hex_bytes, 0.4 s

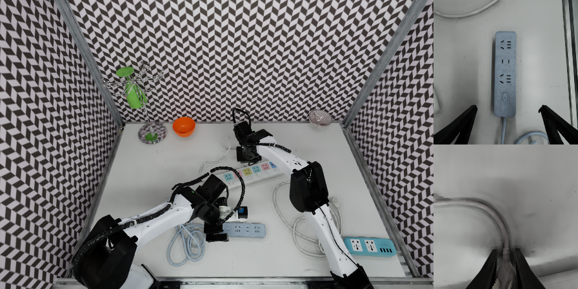R 127 869 600, -1 94 33, 100 0 4, 24. L 25 805 280, 48 88 -2, -2 -1 -100, 93. Camera 883, -1 79 62, 100 1 0

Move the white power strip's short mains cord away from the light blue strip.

94180D8648158F07F3FFF800800800800800800000
